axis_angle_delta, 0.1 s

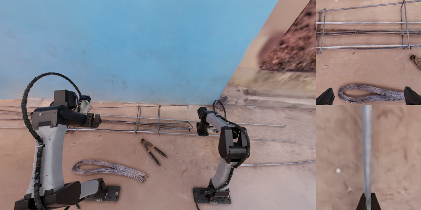R 362 -317 17, -1 -10 -99, -100 4 1, 9. L 277 351 300, 48 1 -88, -2 -100 -2, 93. Camera -53 12 828, 65 -1 -76, 2 -100 2

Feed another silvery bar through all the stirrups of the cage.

right position: -0.1 2.1 0.4; rotation: 0.35 -0.78 -0.52 2.8; gripper: 0.0
left position: 0.0 0.0 0.0; gripper: 9.3
